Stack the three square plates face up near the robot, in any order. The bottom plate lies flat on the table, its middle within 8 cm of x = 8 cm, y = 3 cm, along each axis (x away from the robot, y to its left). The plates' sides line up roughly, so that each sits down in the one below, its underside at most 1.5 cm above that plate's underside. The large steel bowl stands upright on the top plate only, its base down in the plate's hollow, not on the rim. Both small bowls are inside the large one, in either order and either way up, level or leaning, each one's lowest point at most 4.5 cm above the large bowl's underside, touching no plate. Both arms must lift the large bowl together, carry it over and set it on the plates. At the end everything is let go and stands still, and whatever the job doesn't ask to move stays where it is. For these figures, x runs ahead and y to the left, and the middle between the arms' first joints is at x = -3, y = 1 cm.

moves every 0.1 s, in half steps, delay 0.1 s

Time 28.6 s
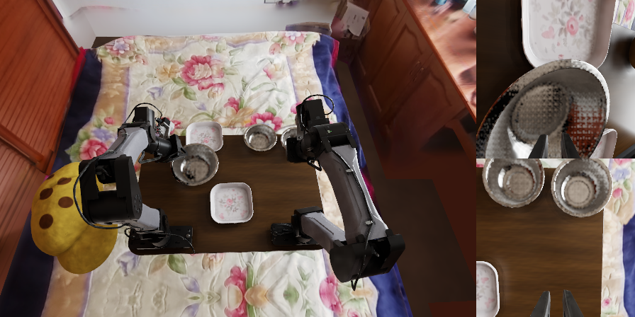C561 R547675351500593538600499503013 L453703370550583525584446511013

L457512616
L464526596
L479532557
L492530536
L501516516
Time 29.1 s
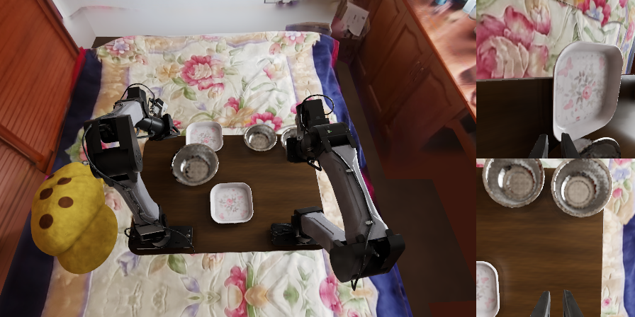C561 R547675351500593538600499503013 L444708391550583527584447509013

L504506510
L504500508
L504500506
L504500504
L504500502
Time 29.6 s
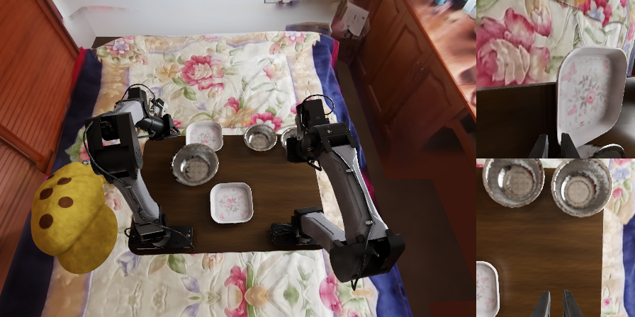C561 R547675351500593538600499503013 L444709392550582527584447508013

L504502500
L504502496
L502502494
L502502494
L502502492
